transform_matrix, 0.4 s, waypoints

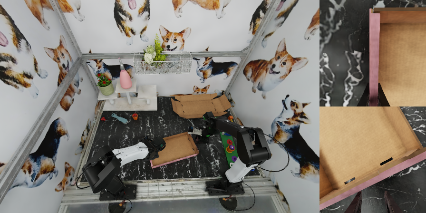R 282 -195 45, -2 42 -91, 96 -24 -13, 33. L 196 132 27, 25 6 -97, 23 -97 0, 8. Camera -121 78 895, 65 -3 -76, -4 -100 0
right matrix: 0.278 0.960 -0.021 0.282 0.876 -0.244 0.416 -0.195 0.395 -0.134 -0.909 0.045; gripper: 0.033
left matrix: 0.942 0.230 0.246 0.196 0.223 -0.973 0.056 0.132 0.252 0.003 -0.968 0.027; gripper: 0.008

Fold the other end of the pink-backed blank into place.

right matrix: 0.694 0.716 -0.076 0.288 0.678 -0.614 0.403 -0.188 0.243 -0.331 -0.912 0.059
left matrix: 0.949 0.222 0.224 0.191 0.212 -0.975 0.069 0.135 0.233 -0.018 -0.972 0.022; gripper: 0.000
